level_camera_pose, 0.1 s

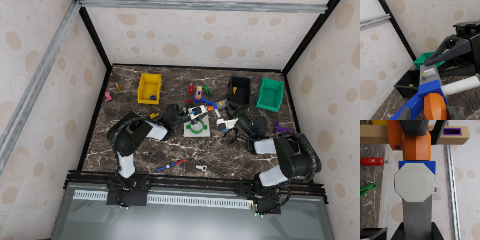R 220 789 498, -59 -3 81, 0 -100 -4, 24. L 123 783 474, 93 -2 37, 35 42 -84, 39. Camera 978, 0 89 47, 100 0 0
R555697374441497581500400496024 L531696368593498537535542416039

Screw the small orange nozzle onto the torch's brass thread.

R555697374441497581500400497000 L532697368593500536533542415040
